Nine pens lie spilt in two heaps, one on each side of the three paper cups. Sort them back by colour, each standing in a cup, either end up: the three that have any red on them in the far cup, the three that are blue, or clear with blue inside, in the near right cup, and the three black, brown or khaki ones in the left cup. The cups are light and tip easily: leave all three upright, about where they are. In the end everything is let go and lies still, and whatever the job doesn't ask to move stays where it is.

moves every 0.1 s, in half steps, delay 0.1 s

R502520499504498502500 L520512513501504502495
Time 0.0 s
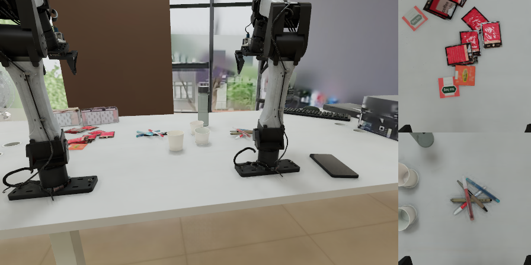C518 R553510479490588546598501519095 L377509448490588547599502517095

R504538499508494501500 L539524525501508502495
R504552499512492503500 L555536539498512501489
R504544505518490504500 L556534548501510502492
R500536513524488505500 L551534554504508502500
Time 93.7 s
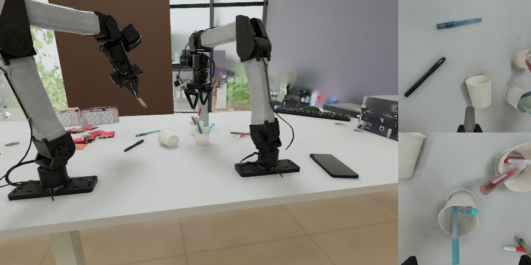C518 R497543475495600506550497586086 L439529454514586549585464538008

R416526489501534502508 L488498451505498504493
R411528492504536505500 L486506452
R410536488502536503500 L487510457501498504493
R411542485502538503500 L487506462501498504493
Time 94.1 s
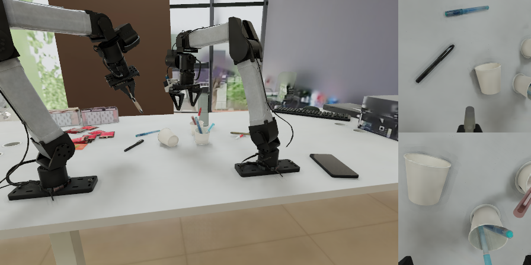C518 R484544470494600506562499579093 L438531445512586549587467538008

R421542492502536503500 L489502473
R430546498504534502500 L490500480
R440546503505530504500 L492498486503498500493
R444546505505526504500 L494494492
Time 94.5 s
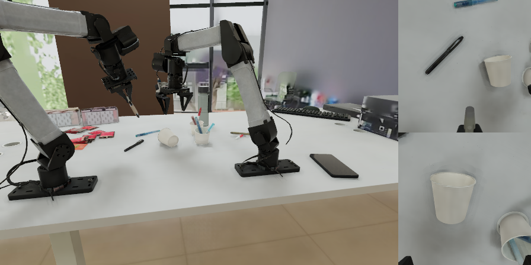C518 R474548465493600506573501569093 L437533441510587547587469538008

R449546506504520502500 L496494495
R456544508506516501500 L496494495
R466536511506512501500 L496494498
R481532512503508498500 L497492500
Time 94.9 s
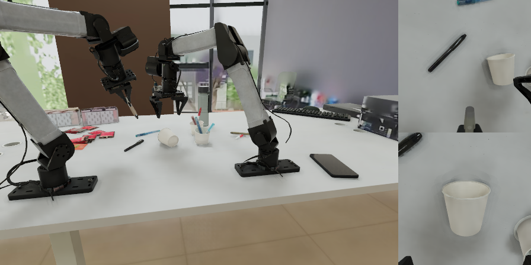C518 R469551464492600506578502563094 L437533440510588547587470538008

R491532512502506496500 L498494501503498498493
R500536510498504494500 L501494502
R503538508497502492500 L501496502
R508542504496502491500 L502496503502500499493
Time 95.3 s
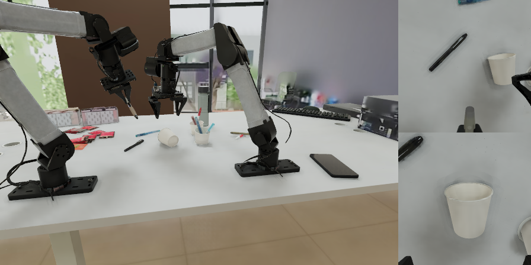C518 R469551463492599507579502561094 L437533440509588547587470539008

R510542503494502489500 L502498503
R510542503494502489500 L502496503
R508540504496500491500 L504496505
R506540505496500491500 L504494505
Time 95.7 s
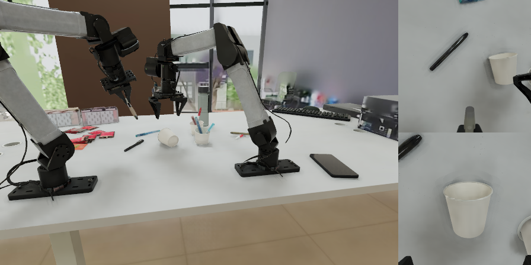C518 R470552463493600506579502561094 L437534440509588546587471539008

R504540505496500491500 L504494505
R504540505497500492500 L504494505
R504540505497500492500 L504494505
R504538505497500492500 L504494505
R504538505497500492500 L504494505
R504536505497500492500 L504494505
R504536505497500492500 L504494505
R504536505497500492500 L502494503
